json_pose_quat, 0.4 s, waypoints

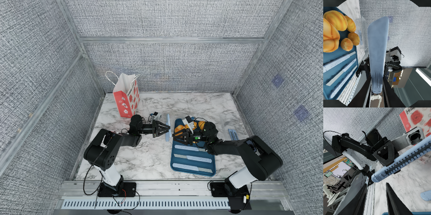R 227 -10 184, -2 100 -2, 75 0 -66, 39. L 275 26 188, 0 -100 0, 2 0 100, 23. Camera -133 60 876, 63 0 -77, 0 -100 0
{"right": {"position": [0.227, -0.010, 0.184], "rotation": [0.640, -0.648, -0.301, -0.281], "gripper": 0.039}, "left": {"position": [0.275, 0.026, 0.188], "rotation": [0.706, 0.708, 0.006, -0.008], "gripper": 0.023}}

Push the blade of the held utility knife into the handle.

{"right": {"position": [0.237, -0.012, 0.190], "rotation": [0.703, -0.711, -0.007, 0.009], "gripper": 0.046}, "left": {"position": [0.272, 0.026, 0.189], "rotation": [0.708, 0.706, -0.002, -0.011], "gripper": 0.000}}
